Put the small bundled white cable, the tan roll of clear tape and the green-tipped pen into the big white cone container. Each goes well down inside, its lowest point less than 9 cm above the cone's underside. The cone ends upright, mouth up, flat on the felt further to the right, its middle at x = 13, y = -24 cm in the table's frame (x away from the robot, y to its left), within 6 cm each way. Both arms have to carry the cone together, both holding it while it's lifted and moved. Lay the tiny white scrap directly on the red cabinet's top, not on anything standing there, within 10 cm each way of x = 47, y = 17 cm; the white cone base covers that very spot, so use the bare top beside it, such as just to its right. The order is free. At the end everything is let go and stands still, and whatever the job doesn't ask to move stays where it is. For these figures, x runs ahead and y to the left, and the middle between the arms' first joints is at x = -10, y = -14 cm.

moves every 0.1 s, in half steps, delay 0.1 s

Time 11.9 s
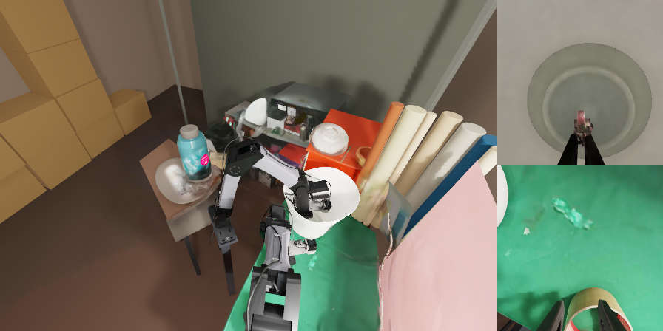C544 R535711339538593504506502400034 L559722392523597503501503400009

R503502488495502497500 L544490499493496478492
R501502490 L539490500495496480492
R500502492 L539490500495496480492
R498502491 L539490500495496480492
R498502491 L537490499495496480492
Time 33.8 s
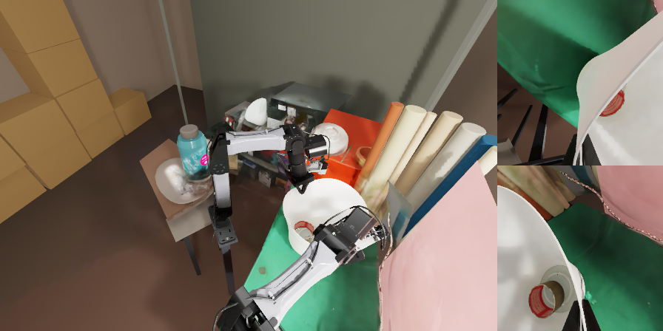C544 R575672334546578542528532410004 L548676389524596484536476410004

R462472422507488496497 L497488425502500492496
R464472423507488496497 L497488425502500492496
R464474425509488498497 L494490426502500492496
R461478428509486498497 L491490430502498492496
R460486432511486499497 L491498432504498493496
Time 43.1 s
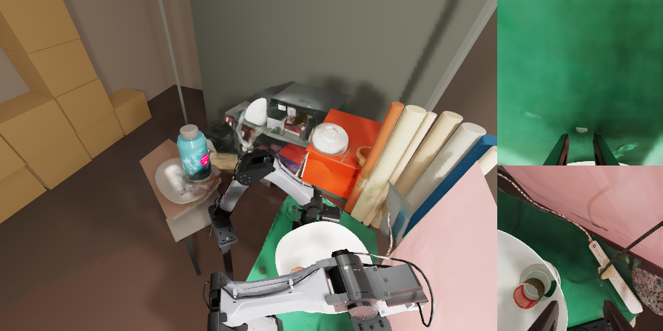C544 R568660285544590504507501400044 L551725362495598480598501480026

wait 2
L499506502
L499514502
L500512500
L502508501
L502508501
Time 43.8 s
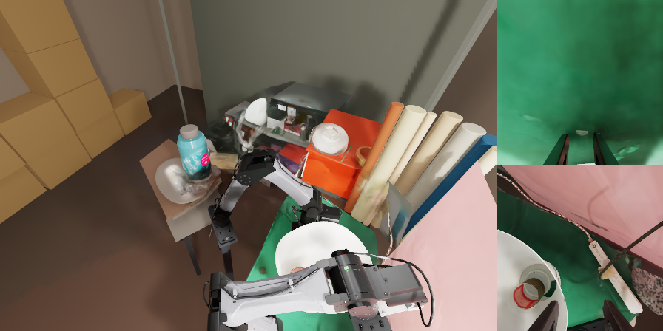C544 R568660285544590504507501400044 L551726362495598480598501480026

L502508501
L502508501
L502508501
L502508501
L502508501
L502508501500500500474
L502508501500500500474
L498508501502500501490
L496508501501500502491
L496508501501500502491
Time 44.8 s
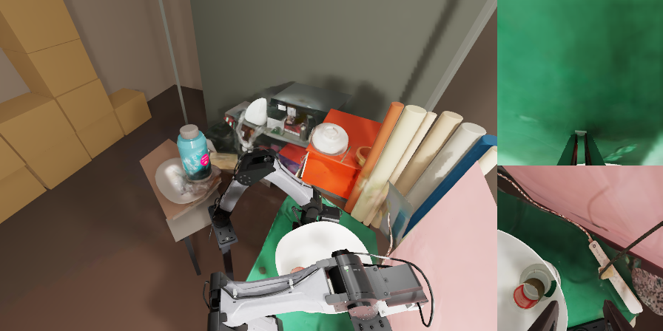C544 R568660285544589504507501400044 L552726361496598479598500481009

L496508501
L496508501
L496508501
L496508501
L496508501
L496508501
L496508501
L496508501
L496508501
L497482510502502501491
L497456518
L504420540506508493491
L511382561512512487491
L525348585517520473491
L528330600523524467491
L519334608527528468491
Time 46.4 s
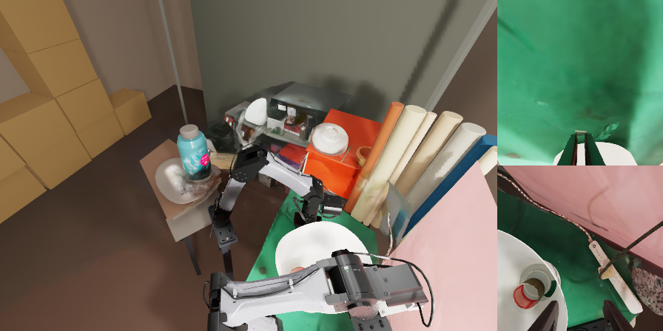C544 R568660285544589504507501400044 L555713368502599483597494476009

L513342611530530471491
L512348613532532473491
L514350615532532473491
L522356621536532472491
L527364627542530472491
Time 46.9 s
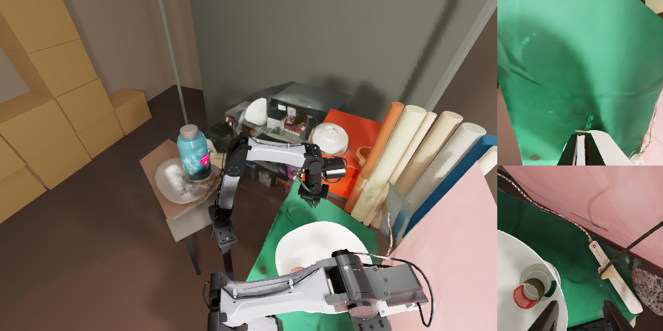C544 R568660285545589504507501400044 L563685389523597497589478459009

L540382632548528475491
L553400638553526479491
L570434644558520484491
L581464649560516491491
L593484650562512491491
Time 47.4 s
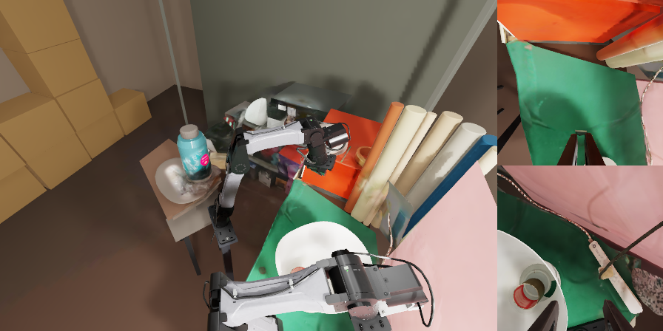C544 R568660285545589504507501400044 L573669413536591519580480443009

L609480654566510486491
L608474648565506482491
L607466643563504479491
L590460622553502479491
L576456604547502479491
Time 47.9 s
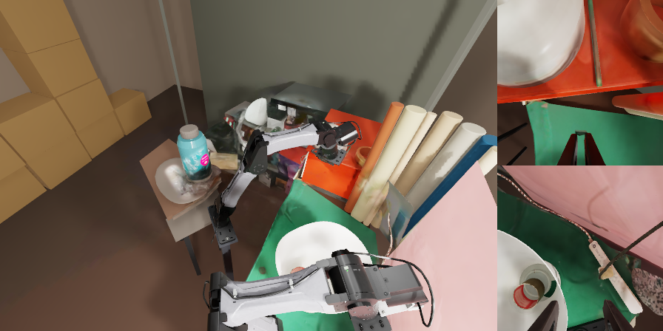C544 R568660285545589504507501400044 L591674435540581543576497435009

L551454575534500482491
L534452552525500484491
L525452539518498486491
L520456534516498486491
L516460533514496487491
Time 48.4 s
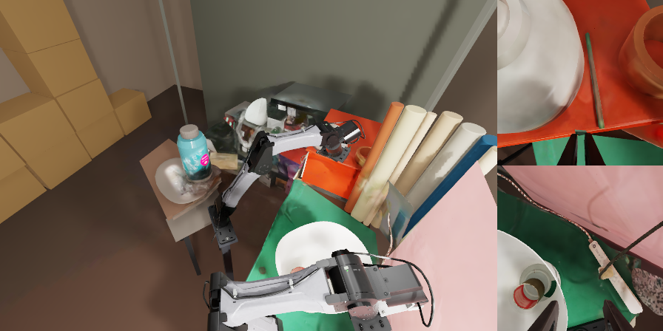C544 R568660285545589504507501400044 L595672440543576549575501434009

L513468530513496489491
L511472528511496490491
L509478521506498493491
L506486510
L503498503
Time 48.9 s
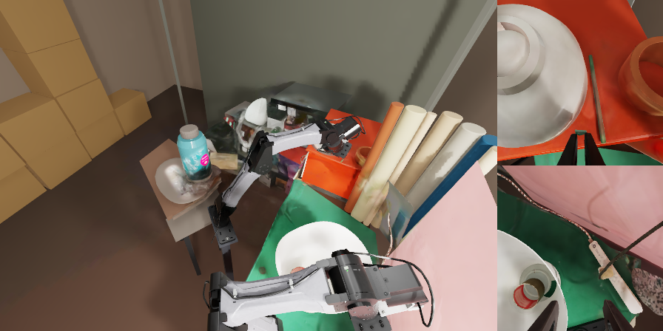C544 R568660285545589504507501400045 L597667444546570554576501435009

L501508496
L499508496
L499506496
L499504496
L499504498
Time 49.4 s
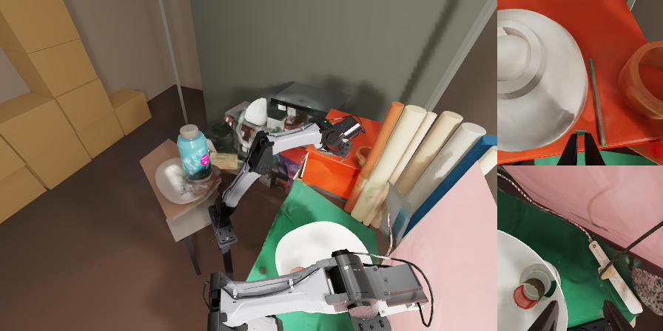C544 R568660285545589504507501400045 L597668444546571554576501435009

L499504496
L499504496
L499504498
L499504498
L499502498
L499504498
L499502498
L499502498
L499504496
L499502498
L515504489501510498491
L531506483503520497491
L547510477505528495491
L560510476506532493491
L567508472506536491491
L573510467507538489491
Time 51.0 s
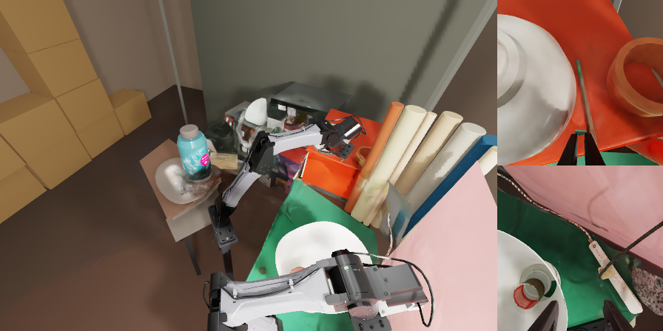C544 R568660285545589504507501400045 L602670443552570549568501426009

L562512468507532489491
L551516472505526489491
L537526478504518493491
L527528484504512493491
L522512487503508490491
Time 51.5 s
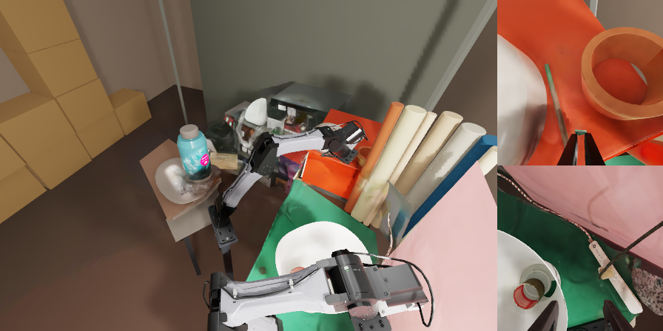C544 R568660285545589504507501400045 L608676440558569543558502419009

L519498489503508490491
L519480489503506488491
L516482488503506490491
L513482489502506492492
L511484488502506492492
